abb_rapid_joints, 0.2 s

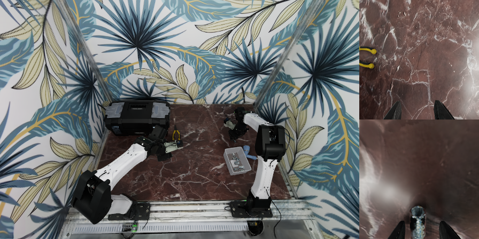R joints -2 125 93 -56 0 -31, 418 -320 19, 1 0 -100, 49 -87 1, 37. L joints -30 80 56 -40 14 47, 263 105 133, 24 -43 -87, -97 -20 -17, 38. Camera -91 64 896, 61 -2 -79, -2 -100 1
T_ROB_R: MoveAbsJ [-1.9,124.7,93.0,-55.6,0.3,-31.3], vmax, fine, tool0;
T_ROB_R: g_MoveTo 37.2;
T_ROB_L: MoveAbsJ [-29.9,79.6,56.4,-39.9,14.2,46.6], vmax, fine, tool0;
T_ROB_L: g_MoveTo 37.6;

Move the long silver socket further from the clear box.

T_ROB_R: MoveAbsJ [-1.8,124.9,91.6,-55.0,0.2,-31.4], vmax, fine, tool0;
T_ROB_R: g_MoveTo 36.8;
T_ROB_L: g_MoveTo 37.3;
